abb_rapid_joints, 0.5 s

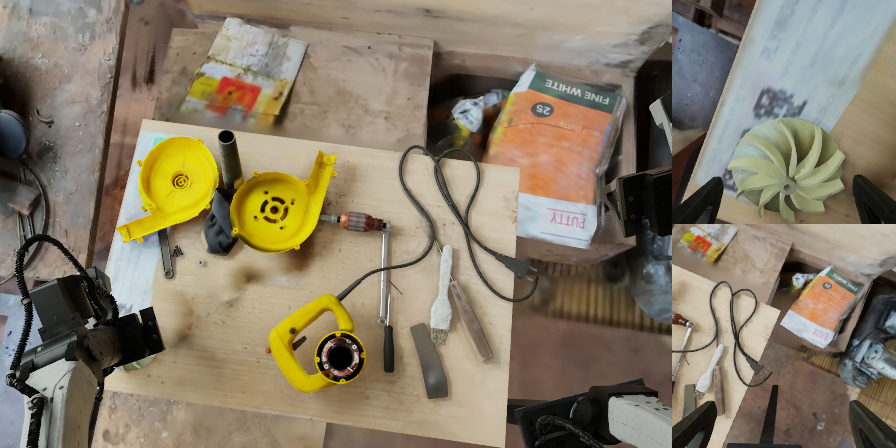R joints -12 76 98 -83 -6 -12, 277 -351 313, 48 0 -87, 3 -100 1, 94. L joints 12 90 48 -37 2 6, 284 365 30, 19 1 -98, 9 -100 1, 94. Camera 136 59 962, 26 -6 -96, -23 -97 0
T_ROB_R: MoveAbsJ [-11.9,76.4,98.0,-83.1,-5.8,-12.3], vmax, fine, tool0;
T_ROB_R: g_MoveTo 94.0;
T_ROB_L: MoveAbsJ [11.9,90.2,48.3,-37.1,1.7,6.3], vmax, fine, tool0;
T_ROB_L: g_MoveTo 94.0;

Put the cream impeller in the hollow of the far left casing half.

T_ROB_L: MoveAbsJ [11.9,92.2,46.7,-33.3,1.7,6.3], vmax, fine, tool0;
